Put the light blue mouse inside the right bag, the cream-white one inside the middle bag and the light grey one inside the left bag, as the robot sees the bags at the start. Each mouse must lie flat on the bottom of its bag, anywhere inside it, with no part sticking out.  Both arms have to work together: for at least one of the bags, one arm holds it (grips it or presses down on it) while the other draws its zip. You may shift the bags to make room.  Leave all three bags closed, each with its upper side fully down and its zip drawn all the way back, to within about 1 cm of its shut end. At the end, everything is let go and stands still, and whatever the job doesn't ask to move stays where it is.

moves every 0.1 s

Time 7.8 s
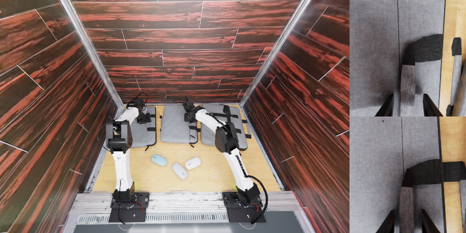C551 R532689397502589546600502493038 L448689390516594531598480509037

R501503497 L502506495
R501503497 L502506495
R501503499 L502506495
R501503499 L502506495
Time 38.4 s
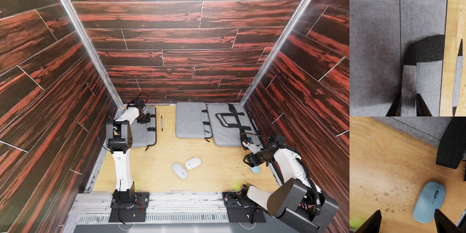C551 R614678312492598519591499541075 L448690390515594532598481510018

R463502495496475494500 L502504495497501500490
R465501496497476493500 L502504495497501499490
R467500497497477492500 L502504495497501499490
R467500499498477492500 L502504495497501499490
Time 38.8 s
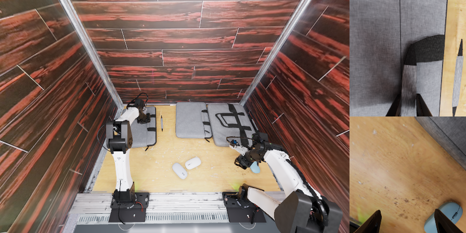C551 R599679311490598514575498567075 L448690390515594532598481510018

R468500499498478492500 L502504495497501499490
R468500500498479492500 L502504495497501500490
R468498501499480492500 L502504495497501500490
R468498503499480493500 L502504495497501499490
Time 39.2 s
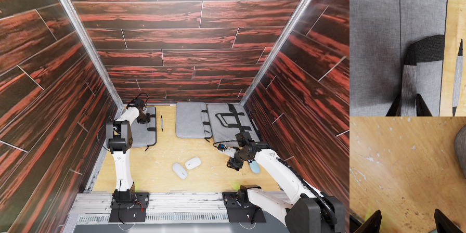C551 R586680309490599510555498584075 L448690390515594532598481510018

R468497505500480493500 L502504495497501499490
R467495509501480493500 L502504495497501499490
R465493511503480494500 L502504495497501500490
R464493513503480494500 L502504495497501499490
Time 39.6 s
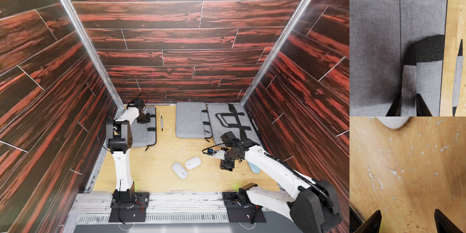C551 R572681307491600502527500596075 L448690390515594532598481510018

R463493513504480494500 L502504495497501499490
R462493514504479495500 L502504495497501499490
R461494514504478495500 L502504495497501499490
R461494514504478495500 L502504495497501500490
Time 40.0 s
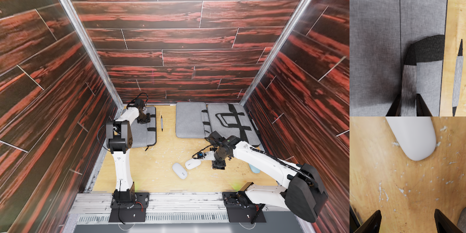C551 R560680307494600499506501600075 L448690390515594532598481510018

R460495514504476495500 L502504494497501500490
R459495513504475496500 L502504494497501499490
R461495512504475496500 L502504495497501499490
R465496511504476496500 L502504495497501499490
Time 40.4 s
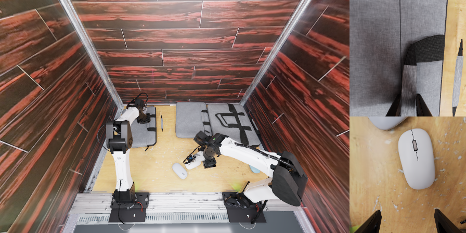C551 R545680308496600497477502597075 L448690390515594532598481510018

R475497509504482496500 L502504495497501499490
R480501509504487496500 L502504495497501500490
R484503508504492496500 L502504494497501499490
R485504509504494496500 L502504495497501499490
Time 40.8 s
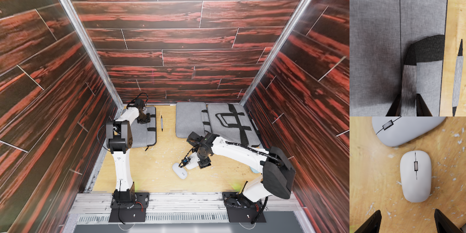C551 R538681308498600496465503594075 L448690390515594532598481510018

R486504510504495497500 L502504495497501499490
R487502511504496498500 L502504495497501499490
R487501511505497499500 L502504495497501499490
R487501511505497499500 L502504495497501499490
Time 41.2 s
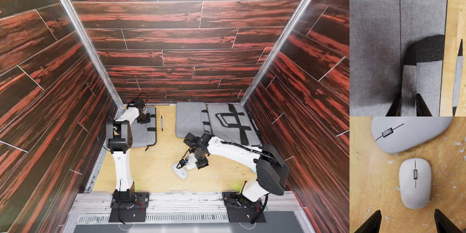C551 R536683308499600496462504592075 L448690390515594532598481510018

R487501511505497499500 L502504494497501499490
R487502511505497499500 L502504495497501499490
R489501511505498499500 L502504495497501499490
R492499510505498499500 L502504495
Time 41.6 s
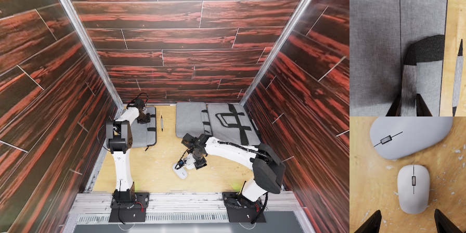C551 R533684308499600495460504592075 L448690390515594532598481510018

R493498511505499499500 L502504496
R494498511505499499500 L502503497
R494498511505499499500 L502503497
R495498510505499499500 L502503497
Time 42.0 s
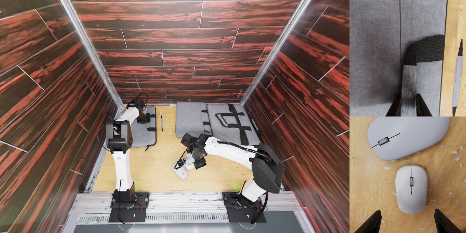C551 R532684309499600497460503592075 L448690390515594532598481510018

R496498508504499499500 L502503496
R498499505 L502503497
R500500503 L502504496
L502503497
